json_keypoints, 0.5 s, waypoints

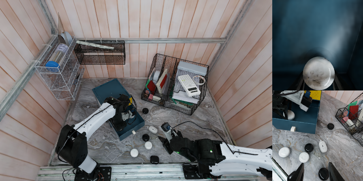R 143 -77 203, 66 46 -60, 62 -78 8, 43. L 232 165 112, -1 0 -100, -85 -53 1, 48. Camera -111 66 888, 63 -1 -78, -2 -100 0
{"right": {"points": [63.9, -133.1, 274.5, 123.0, -52.8, 200.7, 162.1, -101.9, 205.5]}, "left": {"points": [233.8, 165.0, 232.0, 203.7, 146.9, 112.3, 261.2, 183.2, 111.7]}}

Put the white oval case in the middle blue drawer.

{"right": {"points": [123.2, -112.3, 234.8, 154.9, -41.2, 137.0, 202.3, -92.7, 140.0]}, "left": {"points": [234.1, 164.3, 223.0, 198.7, 143.4, 103.2, 266.8, 187.2, 102.8]}}
